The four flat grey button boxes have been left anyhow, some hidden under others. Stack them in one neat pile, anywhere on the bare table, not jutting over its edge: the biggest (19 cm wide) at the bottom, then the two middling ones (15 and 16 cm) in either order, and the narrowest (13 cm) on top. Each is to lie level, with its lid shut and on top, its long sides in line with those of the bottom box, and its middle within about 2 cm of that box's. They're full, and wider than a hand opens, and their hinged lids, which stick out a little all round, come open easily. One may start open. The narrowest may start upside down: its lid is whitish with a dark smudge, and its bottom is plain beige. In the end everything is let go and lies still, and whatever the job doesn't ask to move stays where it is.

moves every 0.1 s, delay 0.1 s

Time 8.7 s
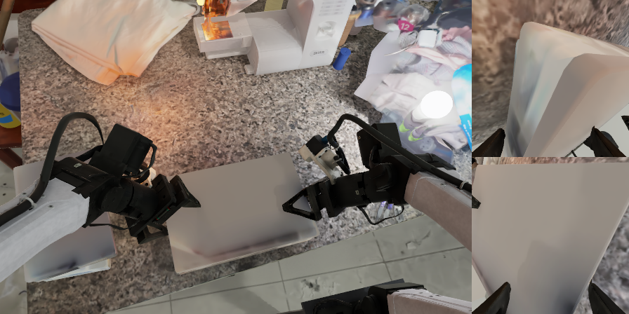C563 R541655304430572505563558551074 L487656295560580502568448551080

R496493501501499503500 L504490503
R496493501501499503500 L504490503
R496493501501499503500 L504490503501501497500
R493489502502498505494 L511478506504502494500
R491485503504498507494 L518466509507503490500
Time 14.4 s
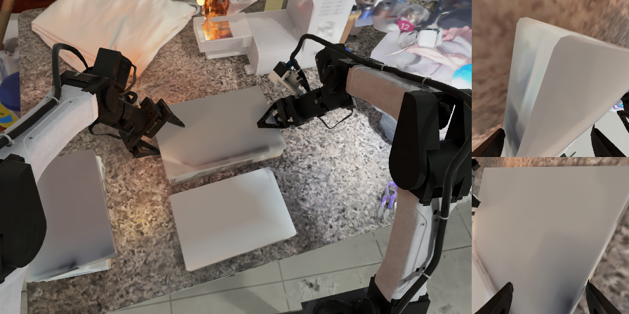C563 R531664356428569499558561555069 L476663343562577511561443554080

R492536478491495497500 L513526488495505496500
R492536478491495497500 L513526488495505496500
R492536478491495497500 L513525488495505496500
R492536478491495497500 L513525488495505496500
R492536478491495497500 L513526488495505496500
R492536478491495497500 L513525488495505496500
R492536478491495497500 L513525488495505496500
R492536478491495497500 L513525488495505496500
R492536478491495497500 L513525488495505496500
R498530483493497496500 L508521490496503498500
R504524488495498494500 L503517492497502499500
R516523495498501491500 L491518494497500503500
R528522503500503487500 L479519497497498506500
R538526506499504486500 L471512494498498507500
R547529510498504485500 L463505492500497507500
R547507509499503485500 L464491490499498507500
R543485510501502486500 L465477493499498507500
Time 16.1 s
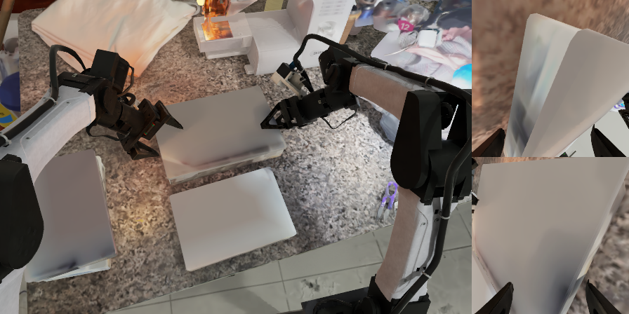C563 R534664355429570497559562552069 L474663342562578510562444555080

R533482496501501486500 L476478485501499508500
R527483486503501485500 L485482479505500508500
R526486478503501485500 L487491471504499509500
R522495468500501486500 L493503464502499509500
R519506462498502486500 L498513461499499510500
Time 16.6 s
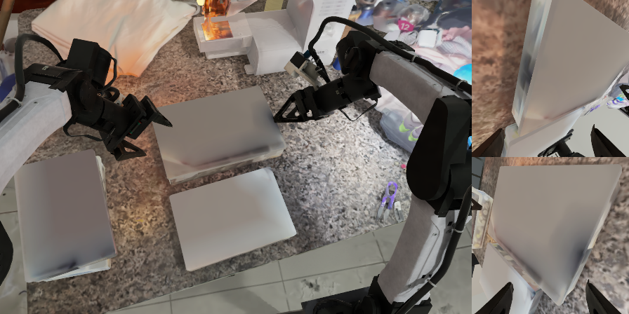C563 R538651350430572498560560552069 L472650334560579514563443553080

R517512460497502487500 L498517459498498510500
R515513459497501487500 L498516460499497509500
R514513460497502487500 L496514461499496509500
R514514461497502487500 L496514462499496509500
R515516460497503487500 L496515463499496510500
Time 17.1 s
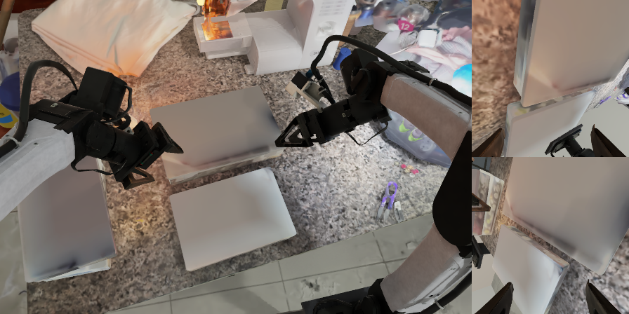C563 R537647332431572494559561552069 L478649319557581515566444549080

R516518460497503488500 L496516463499496510500
R517520463496503488500 L494516466499496510500
R517520475497503488500 L490517476499495509500
R517521480498503488500 L488517481499495508500
R517521481498503488500 L487519483498495508500
